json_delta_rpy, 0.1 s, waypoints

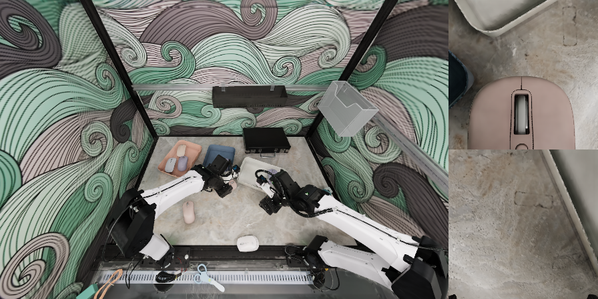R 208 -138 128, 34 28 -90, 67 -74 2, 82. L 271 50 119, 23 -37 -90, -83 -56 2, 58. Camera -60 56 796, 65 0 -76, 0 -100 0

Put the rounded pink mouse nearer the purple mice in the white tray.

{"right": {"position": {"x": -49.2, "y": -34.8, "z": -9.7}, "rotation": {"roll": -2.1, "pitch": 4.3, "yaw": 11.8}, "grip": 0.84}, "left": {"position": {"x": 53.6, "y": -47.0, "z": 1.1}, "rotation": {"roll": -1.7, "pitch": -2.5, "yaw": 16.5}, "grip": 0.54}}
